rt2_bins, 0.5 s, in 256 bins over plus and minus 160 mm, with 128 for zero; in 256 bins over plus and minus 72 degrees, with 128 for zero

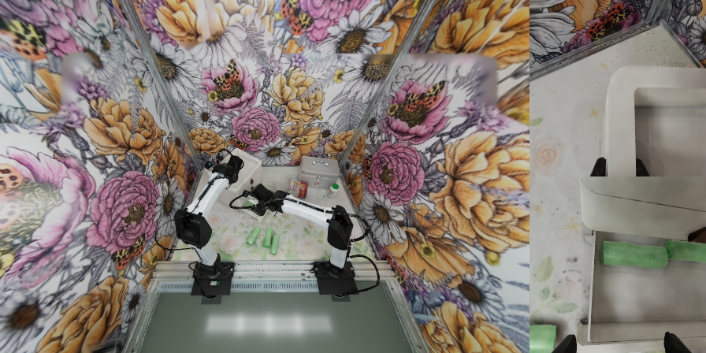R 290 91 166, 41 38 -83, 86 -46 21, 62. L 387 306 261, 44 59 -68, 85 -51 11, 17. Camera -128 55 901, 65 -1 -76, -1 -100 1

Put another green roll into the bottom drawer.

0 76 141 105 93 140 196 85 128 128 128 128 128 128 247
